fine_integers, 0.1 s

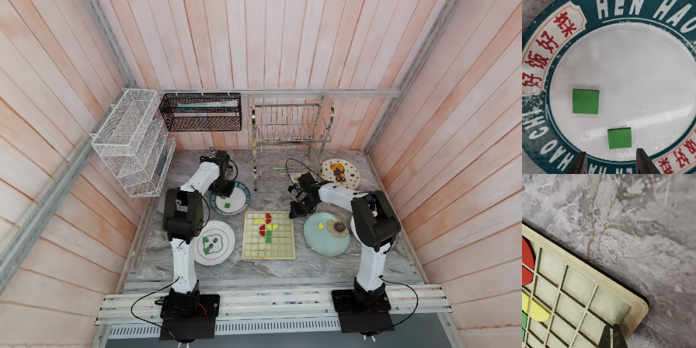R 335 -92 19, -2 46 -89, 31 -84 -44, 2. L 429 209 62, 9 -6 -99, -26 -97 3, 35. Camera -107 68 892, 62 -3 -78, -3 -100 1
33513,-9211,1930,-26368,-4236,-783,194,42884,20897,6229,30662,-3965,1521,3461

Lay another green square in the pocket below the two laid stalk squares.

32615,-10610,-324,-27289,-4121,-97,113,44688,22637,3712,30746,-5142,1786,3365
